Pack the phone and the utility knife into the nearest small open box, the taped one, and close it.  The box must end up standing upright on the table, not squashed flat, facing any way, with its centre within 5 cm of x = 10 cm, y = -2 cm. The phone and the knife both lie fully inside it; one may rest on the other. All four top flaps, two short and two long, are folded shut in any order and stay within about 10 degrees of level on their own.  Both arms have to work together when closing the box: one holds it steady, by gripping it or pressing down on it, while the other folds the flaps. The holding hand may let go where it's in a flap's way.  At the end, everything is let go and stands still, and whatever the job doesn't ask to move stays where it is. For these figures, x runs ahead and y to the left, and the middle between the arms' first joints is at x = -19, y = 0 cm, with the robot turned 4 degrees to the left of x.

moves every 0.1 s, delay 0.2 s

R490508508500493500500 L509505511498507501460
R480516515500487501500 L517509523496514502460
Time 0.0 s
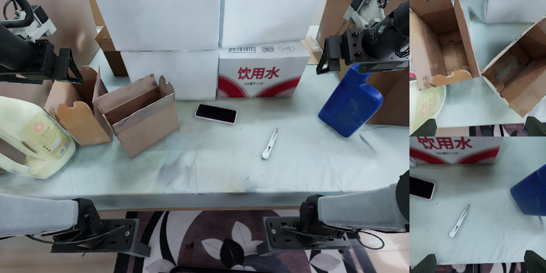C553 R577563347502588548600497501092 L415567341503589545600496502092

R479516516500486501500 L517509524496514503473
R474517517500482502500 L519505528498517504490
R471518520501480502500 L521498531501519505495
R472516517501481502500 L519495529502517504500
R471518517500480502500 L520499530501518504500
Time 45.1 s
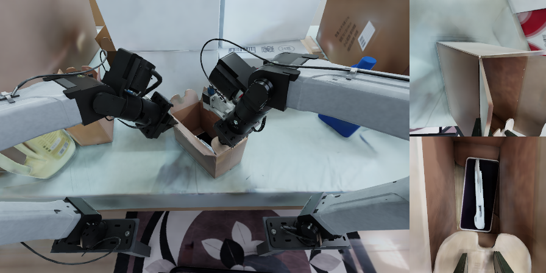C553 R512605329479595523574500567028 L480601338548577542555436554002

R505513499498500496500
R505513499498500496500
R505513499498500496500
R499493510500500498472
R492472521503500500472
R485466531504500500492
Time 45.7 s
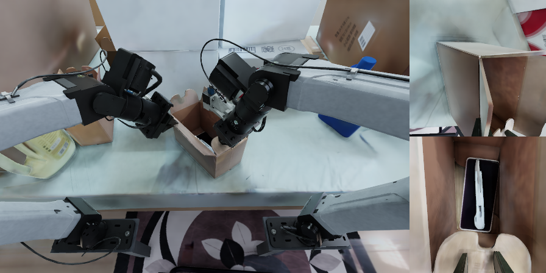C553 R512605329479595522574501567018 L480600338548577542555436554002

R476461537507499503500 L499501499
R474464536506499503500 L499501499
R483475525505499501500
R481478525504499501500
R478478528504500501500
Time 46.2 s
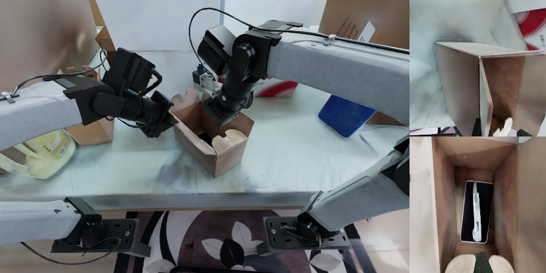C553 R505597339479595523574500567000 L480600338549576543555435553002

R471476535504500501500
R478481527503500501500
R478480528504500501500
R477478530504500501500
R472476536504500502500
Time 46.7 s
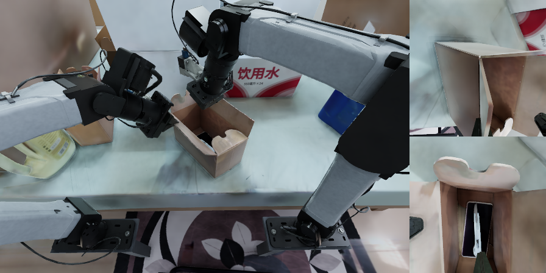C553 R496593349479595523574500567000 L480600338548577542555436553002

R479481528504500501500
R479487529504500501500
R477490531505499502500
R473492537505499503500
R483495526504500501500
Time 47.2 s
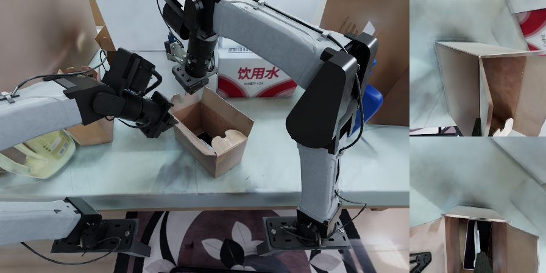C553 R486589361479595524574500567000 L480600338548577542555436553002

R487508520503500501500
R490517515502499500500
R491517514
R504522498
R513523484499500497500
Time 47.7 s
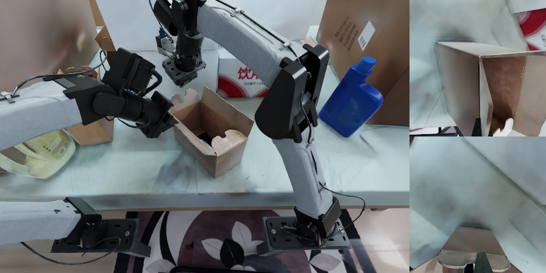C553 R479591370476593527574500567000 L480600338548577542555436553002

R523513470
R527495464
R519480475505500503500
R516490477503500502500
R512508480
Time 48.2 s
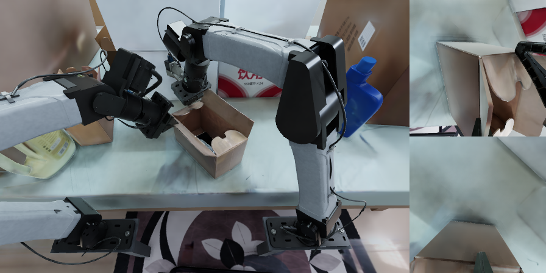C553 R485605364479595523574500567000 L480600338548577541556436554002

R509516483
R508516484
R507517485498500497500
R507516486497500495500
R508507485496500494500
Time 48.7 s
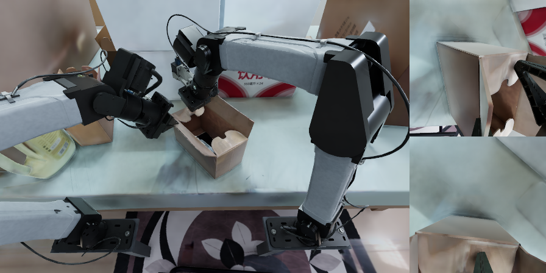C553 R488605361474592529574500567000 L480601338548577541556436554002

R508498484495500494500
R512478482494500496500
R512459484495500499500
R512454492493499507500
R511452502492499516500
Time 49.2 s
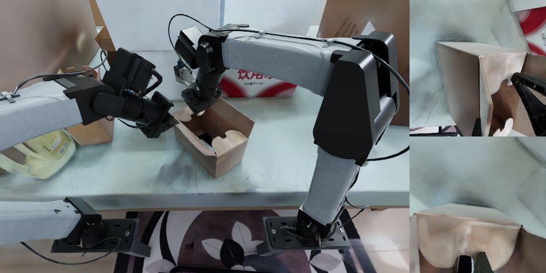C553 R493605355480595522574500567000 L480600338549577542555436553002

R517459504488499520500
R518463501486497522500
R514463498485495523500
R512464497485494524500
R511468501485493524500
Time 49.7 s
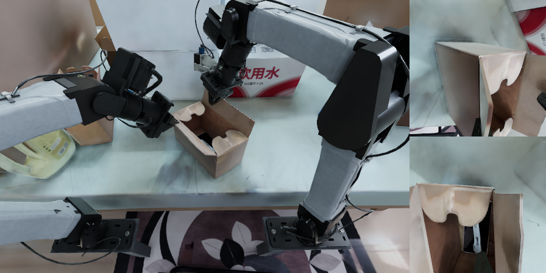C553 R504595355470595503576523560000 L480600338549576542555436553002

R512474503485493524500
R512488512493494520500
R513499520501494515500
R510502518504494511500
R503512511502495507500
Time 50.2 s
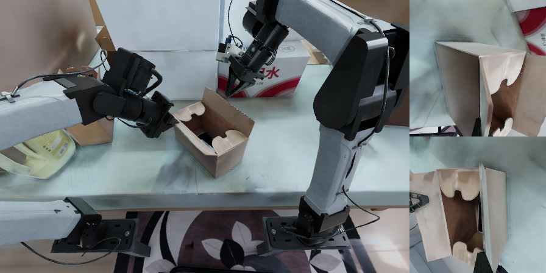C553 R515590356449584482568552551000 L480600338549576542555436553002

R496522504500496505500
R483519489499497503500
R473512476498497502500
R473499475499498502500
R473491474501499503500
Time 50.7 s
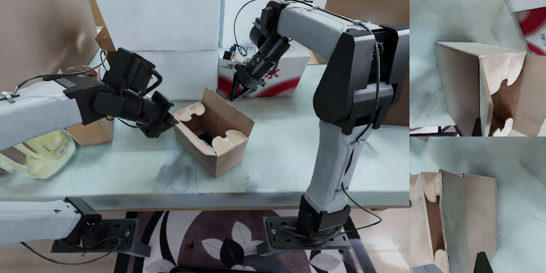C553 R516600360446582480564555553000 L480600338549577542555436553002

R478489479503501503500
R479492479501501503500
R482492481
R485495484
R487497486
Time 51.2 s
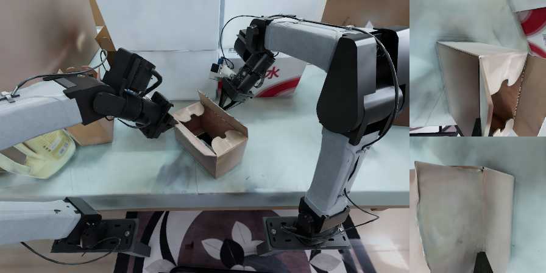C553 R508604353446582480563555554000 L480600338548577541555437554002

R489498488
R490499488
R490501488
R490504487
R491507487
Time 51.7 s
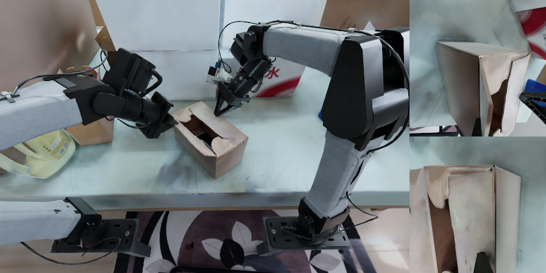C553 R506605351444581481563556554000 L480601338548577541556437554002

R492508487
R493508487498498498500
R493508487497498498500
R494508487497498498500
R495508488497498497500
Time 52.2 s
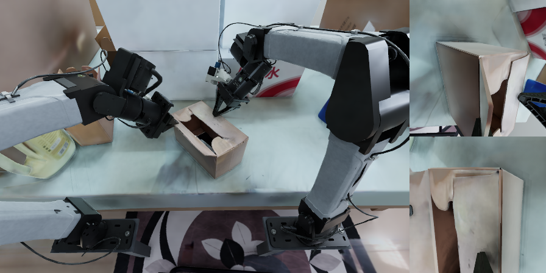C553 R505605351442580483562556554000 L480600338548577541555436553002

R495508488497498497500
R495508488497498497500
R495508488497498497500
R495508488497498497500
R495508488497498497500 L502496501500500500534
R495508488497497497500 L504492503500500500534
R497507490498498497500 L506490504500501501520
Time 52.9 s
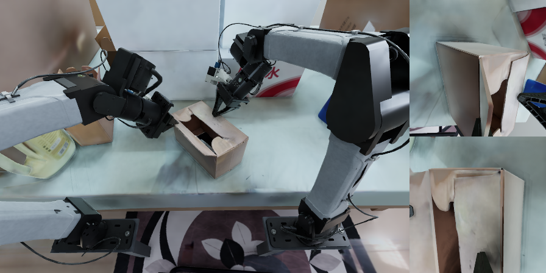C553 R504605350442579483562557554000 L480600338549577542555436554009

R499507492498498497500 L505495502498502503500
R499507492498498497500 L507498503497502504500
R499507492498499497500 L509497505497502505500
R499507492498499497500 L514500509498502504500
R499507492498498497500 L517504511498503505500
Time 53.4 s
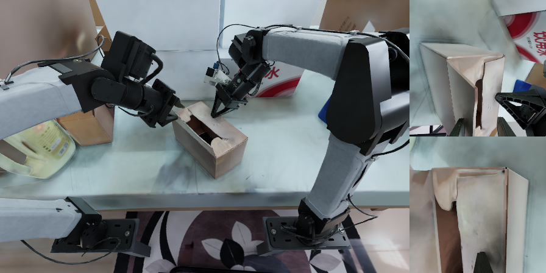C553 R504605350442579483561557554000 L483593342550574544551433554035

R499507492498498496500 L518516511498502505500
R499507492498498496500 L517523511498502505500
R499507492498498497500 L512531506497502505500
R499507492498498497500 L508536503497502505500
R499507492498498496500 L503539498497502506500
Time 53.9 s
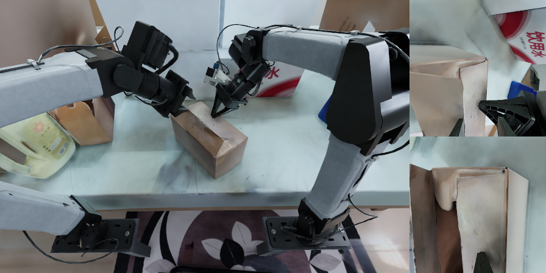C553 R504605350441579483561557554000 L490592349551574544551432553035

R499507492498498496500 L498548491496502507500
R499507492498498497500 L494549487494502509500
R499507493498498497500 L493543486493502509500
R499507492498499496500 L492537486493502509500
R499507493498499496500 L492536486493502509500
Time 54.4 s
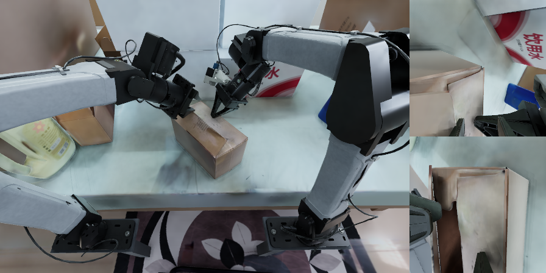C553 R503605349441579483561557554000 L494596353553570548549429550035

R504488496498499496500 L487515482493502509500
R509469500498498497500 L482494479493502509500
R506471505 L484492481494502508500
R500479515507498502500 L492490491500503504500
R501489511505499501500 L497496495501503502500
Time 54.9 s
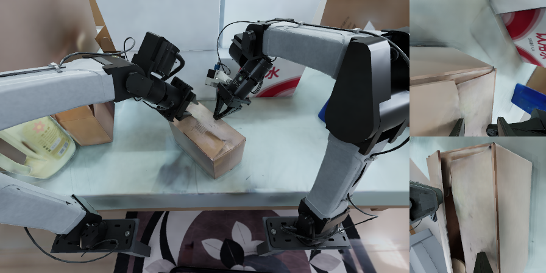C553 R505601346445580476563558551000 L491597349549576543552435555035

R501491509504500501500 L496504493500503504500
R501490510505500501500 L496505493499503504500
R500490509505500502500 L496505493499503504500
R500491507504500501500 L497503495500503503500
R500495504 L498501497501502502500
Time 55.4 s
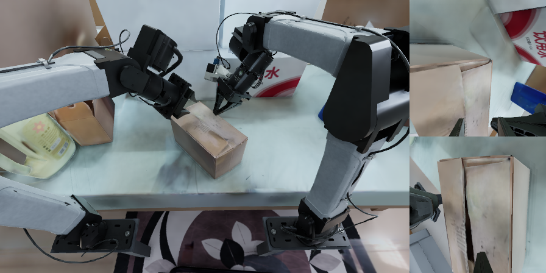C553 R505599347445581478563557553000 L491595348549576542553435555035

R500496502 L499501497
R500499501 L498502498
L498504499
L498504499
L499504499
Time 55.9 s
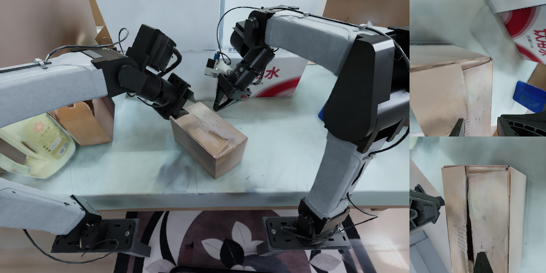C553 R505597349445581480562556555000 L490594348549576542555435553035

L499504499
L499504499
L499504499
L499504499
L499504499
L499504499
L499503499
L500502499
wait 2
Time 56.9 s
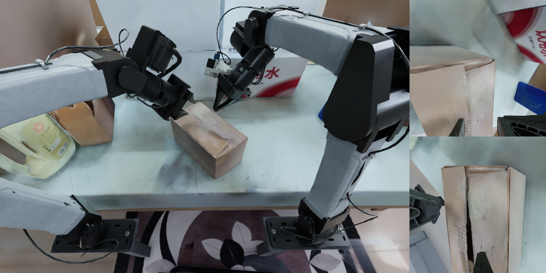C553 R505597349445581480562556555000 L490595348548577542555436553035

R510495503501500501540 L492494489500500500540
R521490506502500501540 L484487478500500500540
R520490508504499501540 L485484479501500499535
R520488509506498502540 L485479479502500498518
R522487508506497501540 L483483476501500499508
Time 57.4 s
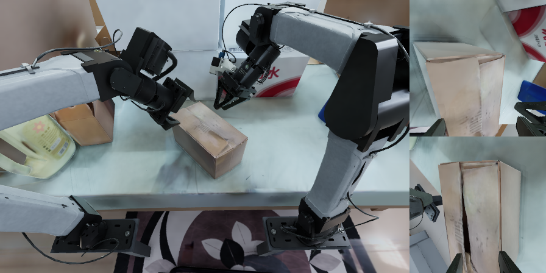C553 R510596350445581480564556553044 L486594343547578541556437554079

R519488506506497501523 L486488479
R519489509506498501508 L487485481
R518490506505497501500 L487488481
R517490506505498501500 L487489481
R513494506505498501500 L491490486
